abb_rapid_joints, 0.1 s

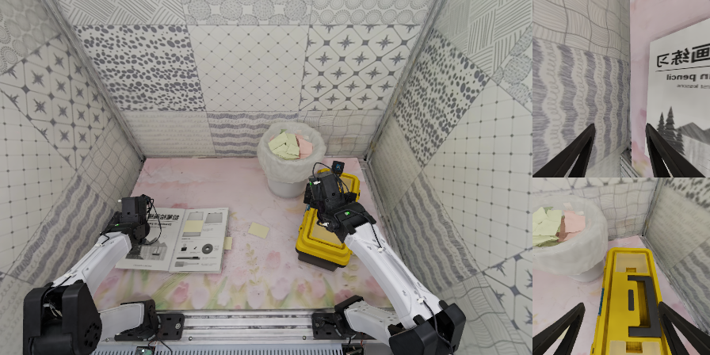R joints 25 66 66 -43 34 26, 327 -263 273, 77 -27 -58, -32 -95 2, 93. L joints 8 71 41 -22 -43 33, 287 444 138, 39 70 -60, -2 -65 -76, 66. Camera -113 -58 887, 63 0 -77, -1 -100 0
T_ROB_R: MoveAbsJ [24.5,66.4,65.9,-42.7,33.8,26.0], vmax, fine, tool0;
T_ROB_R: g_MoveTo 93.3;
T_ROB_L: MoveAbsJ [7.5,70.6,40.8,-21.9,-43.2,32.9], vmax, fine, tool0;
T_ROB_L: g_MoveTo 65.7;

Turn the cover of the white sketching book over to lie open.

Stop;
